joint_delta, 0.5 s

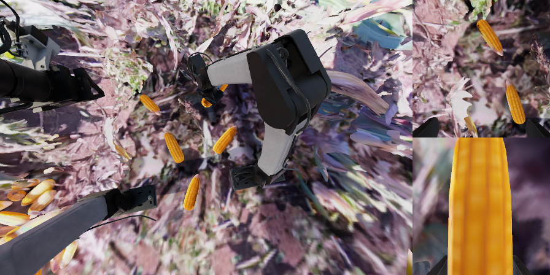R joints 24 119 70 -28 23 71, 390 -145 151, 32 -27 -91, -76 -65 -7, 53. L joints 2 77 79 -71 8 -2, 290 239 392, 35 -12 -93, 3 -99 14, 82. Camera 48 -14 715, 24 -11 -96, -18 -98 7

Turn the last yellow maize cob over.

R498532485510540504485 L504476512450435548501
